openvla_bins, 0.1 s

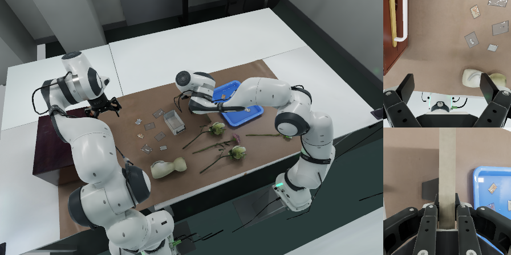R 6 -198 1228, 12 4 99, 85 -53 -8, 21. L -392 -37 982, 8 63 77, 89 -39 23, 88. Camera 1150, 0 -51 -86

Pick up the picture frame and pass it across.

128 124 121 128 128 128 0 133 126 125 131 132 138 255
